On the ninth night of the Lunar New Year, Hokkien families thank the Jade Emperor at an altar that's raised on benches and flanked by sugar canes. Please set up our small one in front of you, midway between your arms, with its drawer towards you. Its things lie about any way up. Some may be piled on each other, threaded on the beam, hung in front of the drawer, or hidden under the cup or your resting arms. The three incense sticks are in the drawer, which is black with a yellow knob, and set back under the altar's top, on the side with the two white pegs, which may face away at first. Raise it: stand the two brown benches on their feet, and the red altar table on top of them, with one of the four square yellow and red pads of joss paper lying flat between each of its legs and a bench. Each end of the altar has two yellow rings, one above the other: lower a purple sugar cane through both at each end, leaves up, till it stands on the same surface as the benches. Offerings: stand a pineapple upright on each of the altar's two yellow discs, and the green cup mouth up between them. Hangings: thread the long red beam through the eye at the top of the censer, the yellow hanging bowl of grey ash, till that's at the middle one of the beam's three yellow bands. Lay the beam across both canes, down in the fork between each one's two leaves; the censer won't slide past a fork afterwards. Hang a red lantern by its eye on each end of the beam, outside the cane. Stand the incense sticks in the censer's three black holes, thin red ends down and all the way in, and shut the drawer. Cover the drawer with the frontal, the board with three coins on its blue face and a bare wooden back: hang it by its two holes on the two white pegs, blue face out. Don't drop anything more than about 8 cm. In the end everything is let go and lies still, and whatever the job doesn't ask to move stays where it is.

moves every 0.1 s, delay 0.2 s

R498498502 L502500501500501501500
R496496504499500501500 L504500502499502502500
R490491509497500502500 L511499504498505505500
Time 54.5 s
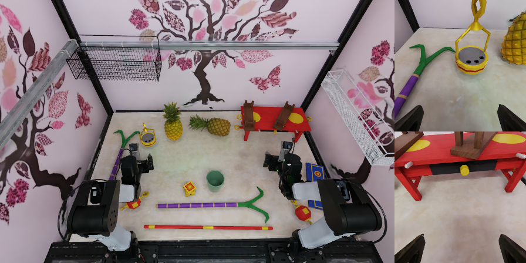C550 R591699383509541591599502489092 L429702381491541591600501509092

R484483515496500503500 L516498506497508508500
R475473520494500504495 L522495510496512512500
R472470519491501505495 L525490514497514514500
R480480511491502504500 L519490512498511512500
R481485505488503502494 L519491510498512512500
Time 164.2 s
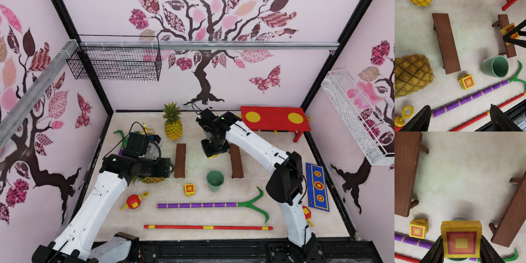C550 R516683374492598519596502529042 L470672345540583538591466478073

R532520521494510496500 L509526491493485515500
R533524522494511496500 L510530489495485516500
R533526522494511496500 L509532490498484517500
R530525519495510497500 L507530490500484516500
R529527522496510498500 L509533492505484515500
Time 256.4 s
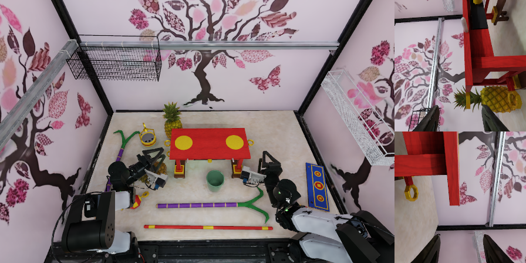C550 R566671364489498599502400498054 L463669365574497567499600506053

R508496503483486515500 L475509513474486485500
R504494505480485518500 L474510517473484484500
R501496504477486521500 L474509520473483483495
R501500502475487522500 L474510521473482482495
R501501498474489523500 L475511520473481481495
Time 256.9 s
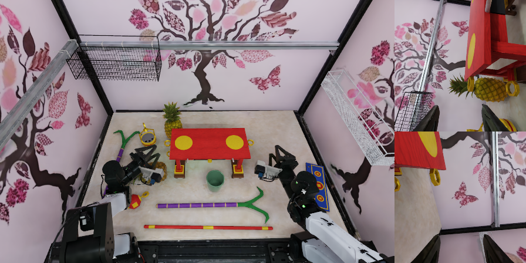C550 R575663366480505598518402509054 L456667368565501576513598488052

R503498496475491524500 L476511520474481481500
R504495493476493525500 L478511519475481481500
R504493492477494525500 L481510519475482481500
R504492491478495526500 L483510518476482480500
R504492490478496526500 L485509517477483480500
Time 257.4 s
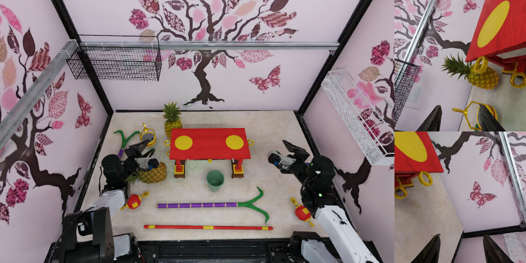C550 R579659367471521593541415533054 L448669376549510586536588470047

R504493490478497527500 L486510516477482480494
R504492489479498527500 L486510516478482480494
R504491489480499528500 L487510515478481480495
R504490489480499528500 L487512514479480479500
R504489489481500528500 L487513514479480479500
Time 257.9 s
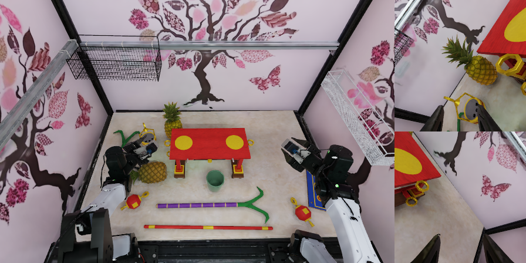C550 R584653365464531588562438547054 L445668382536518591560571462041

R504488488482500528500 L487515514479479480500
R503488487482500529500 L486514514480478480500
R503487488483501529500 L487513512481478481500
R501488489484500527500 L487513511482477481494
R500488489486500525500 L487513510483476482494
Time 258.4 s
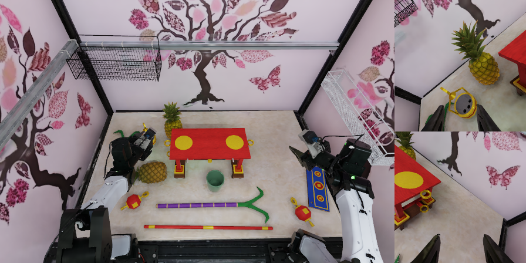C550 R589648363458535584579468552054 L443669388522528593581548467040

R499490490488500521500 L487513510484475482495
R498491491490500519500 L486513509485475483500
R497493492493499515500 L486512508486474483500
R498494494494499512500 L486512507487473484500
R498494495496499509500 L487513507488472485500
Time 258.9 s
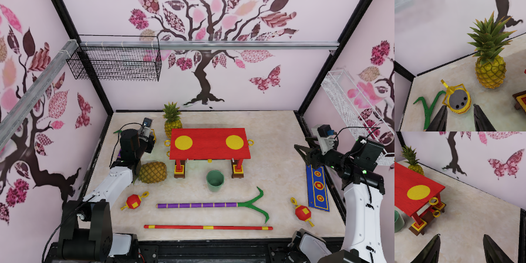C550 R591645361454535581585490552054 L442670393507537593594528482033

R497494497497499507500 L487514506488471486500
R497494497498499505500 L487515505489470487500
R497494497499499505500 L487515503490469488500
R497494497499498504500 L488515502492469491500
R497494498499498504500 L489516501493468492500
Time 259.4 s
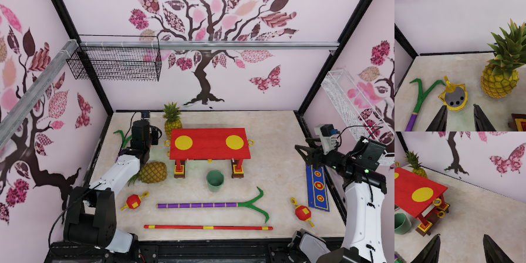C550 R591645360452535580585497552054 L442671398486546588599507511033

R498494498500498504500 L489517500495470495500
R498494498500498503500 L489516499496472497500
R498494498500499503500 L485513500498479499500
R498495498500499503500 L482509502498485500500
R498495498500499503500 L481505503499490501500
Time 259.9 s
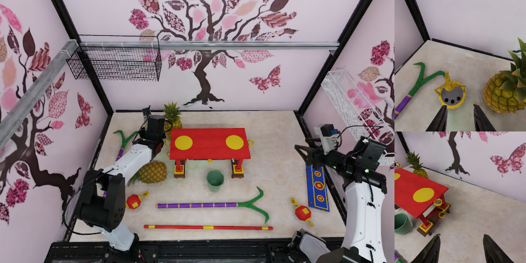C550 R591645360452535580585498552054 L443675401468550580593499537033

R498495498500499503500 L483502504499493501500
R498495498500499503500 L483502505499495502500
R498495498500499503500 L484502506499496502500
R499495498 L487502506499496502500
R499495498 L490503503498497502500
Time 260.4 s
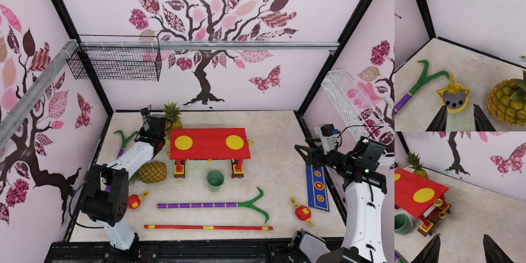C550 R591645360451535580585499553054 L440677404463550578590497544033

R499496499 L492504501497498502500
R499498499 L492504499497499502500
R499498499 L492504499497498502500
R499498499 L493505498496499502500
R500498499 L493505498496499502500
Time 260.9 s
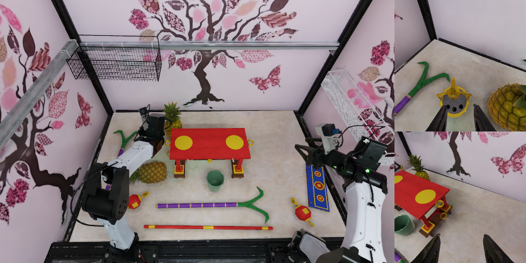C550 R590644359450534580585500553054 L439677405462549579589496545033

R499498499 L494505498496499502500
R499498499 L493506498496499502500
L493506498496499502500
L493506498496499502500
L493506497495499502500
L494506497495499502500
L494506497495499502500
L496506497495499502500
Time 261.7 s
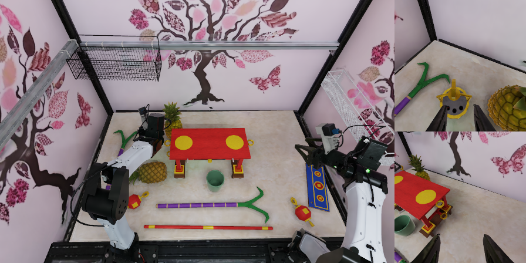C550 R590644359450534580585500553054 L438677405462548579589496545033

L496506497495499502500
L496506497496499502500
L496505498496499502500
L496505498496499502500
L496505498496499502500
L496504498496499502500
L496504497496499502500
L496503497497499502500
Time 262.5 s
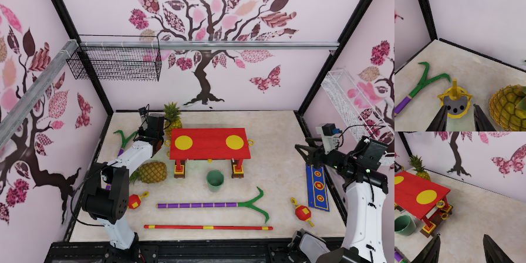C550 R590644359450534580585501553054 L438678405462549578589496546033

L496503498497499502500
L496503498497499502500
L496503498497499502500
L496503498497499502500
L496502498497499502500
L496502498
L497501498
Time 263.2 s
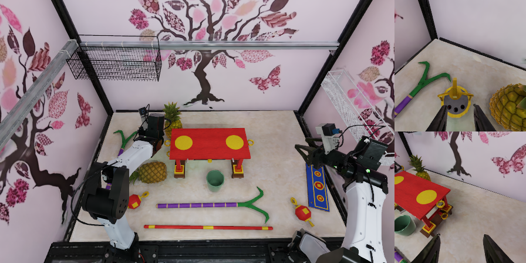C550 R590644359450534580585501553054 L438678405462550578589497545033

L497501498
L497500499
L497500499
L497500499
L497500499
L497500499
L497500499
L498500499
hold
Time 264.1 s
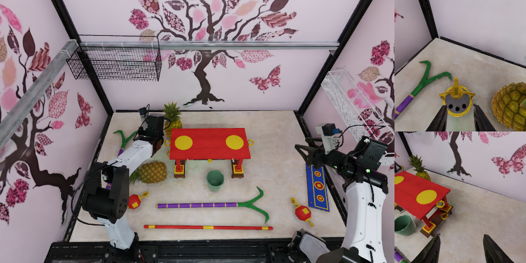C550 R590644359450534580585501553054 L438679405461551577589499545033

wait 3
L498502503
L496504506
L492508512
L490508515
L493505515
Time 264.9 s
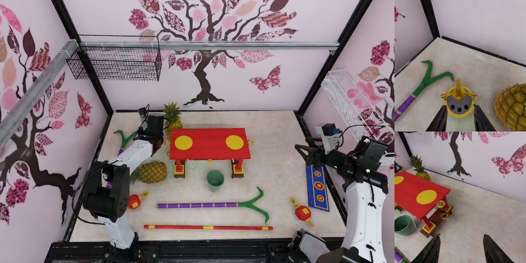C550 R590644359450534580585501553054 L436680405459552575588501547033

L497503514503502498500
L500501513503502498500
L501500513503502498500
L500501512503503498500
L500501511503503498500
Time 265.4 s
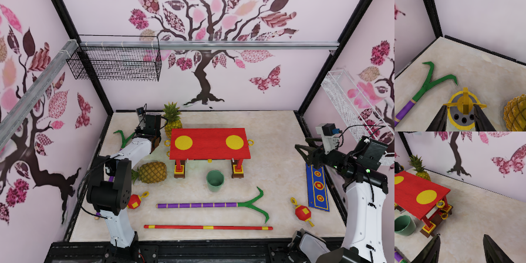C550 R590644359450534580585501553054 L432684409457552574587502549033

L500501511503503498500
L501501511503502498500
L503500510503503498500
L504498507503503498500
L504497506502503498500
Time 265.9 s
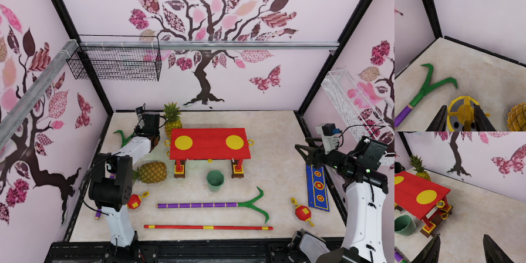C550 R590644359450534580585501553054 L430685412457552574587502549033

L504497505502502498500
L504497504502502498500
L504499503502502498500
L503500503501502498500
L503500503501502498500
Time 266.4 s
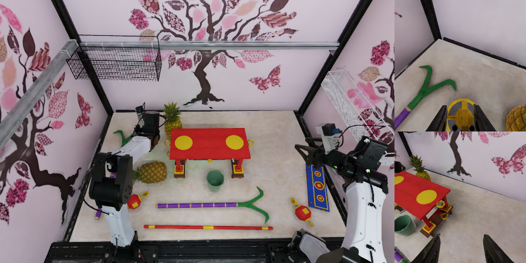C550 R590644359450534580585501553054 L430685413458551575588502548033

L504500503501502498500
L504501503501502498500
L504500503501502498500
L504501502501502498500
L504500502501502498500
L504500502501502498500
L504500502501502498500
L505500504502503497500
L507500505502504496500
L506500504502504497500
L505500504502503497500
L502500502502501499500
L499500500501500500500
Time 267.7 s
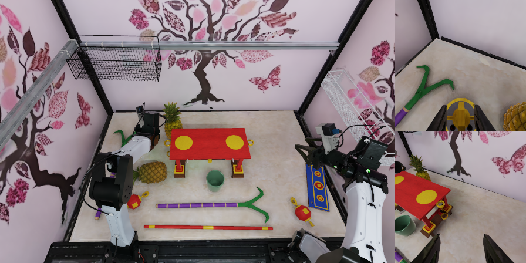C550 R590644359450534580585501553054 L431685413460551576589500546033

hold
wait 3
L500500500501500500467
L500501499500500500467
L500502499500500500488
L500502499500500500495
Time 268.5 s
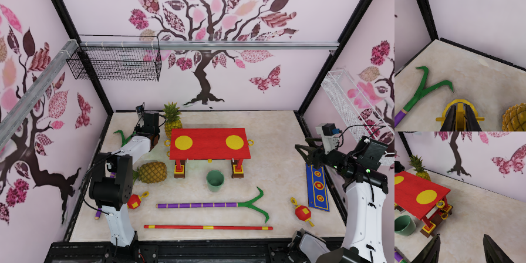C550 R590644359450534580585501553054 L431684414460551577589499546005

L500502499500500500495
L500502499500500500495
L500502499
L500502499
L500502499
L500502499
L500502499
L500502498
L500502498
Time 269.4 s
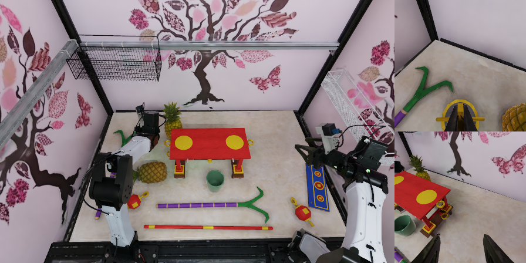C550 R590644359450534580585501553054 L431684414460550577589499546006

L500502498
L500502498
L500502498
L500502498
L500502498
L500502498
L500497498
L500492498
L500481498
L500470498
L504457497498501502495
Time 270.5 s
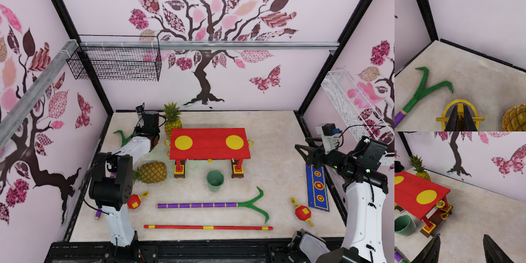C550 R590644359450534580585501553054 L431684414460550577589499546006

L508445498499503504495
L518431496500506509495
L525423494499509513495
L534422490498512517495
L535426487496513519495
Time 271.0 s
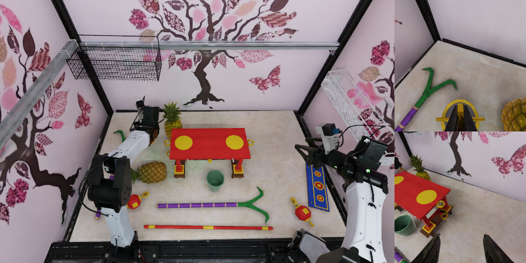C550 R590644359450534580585501553054 L434674412460554574590509542006

L533431483495513520495
L531434481495513521495
L532435480497512520495
L533434479499512519495
L535435478501512516495
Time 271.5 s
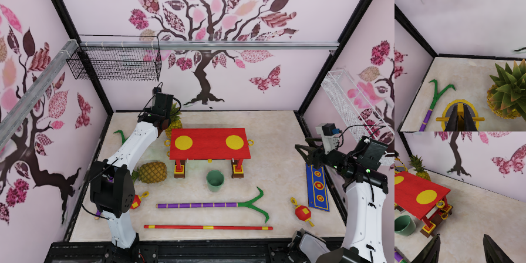C550 R590644359450534580585501553054 L450654409463552577592532522006

L535437478502512514495
L536441477504510509495
L538445478505509505495
L539456479505507498495
L539467482505505494495
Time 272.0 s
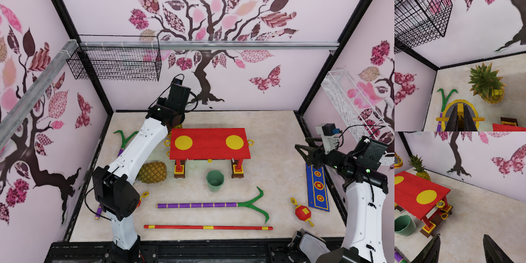C550 R590644359450534580585501553054 L466638403470548582589545507006

L532481487503502493495
L534489489502501488495
L536491488502500484495
L535488488504500483495
L538489486503500480495
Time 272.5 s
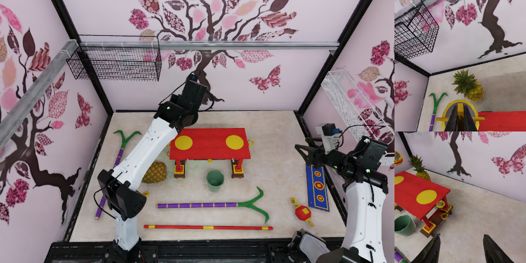C550 R590644359450534580585501553054 L483630397481548586593537500006

L541491486502500479495
L540493487501500479495
L539496487500501480495
L533498487500500482495
L529497489500500484495
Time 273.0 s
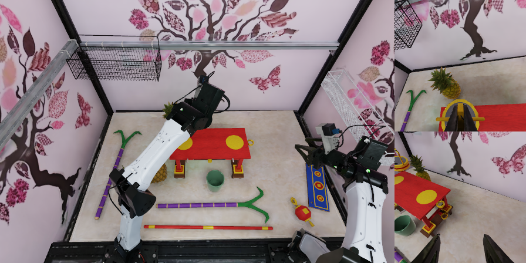C550 R590644359450534580585501553054 L498630392492551586598518499006

L523495491501499487495
L520494493501500489495
L517494494501500491495
L515494494501500492495
L515493495501500493495
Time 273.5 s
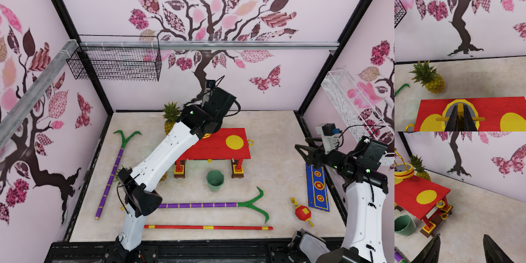C550 R590644359450534580585501553054 L506632389497553585600507499006

L514493495501501494495
L512492496502501494495
L507489497503500495495
L505485498505499494495
L504485499505499495495
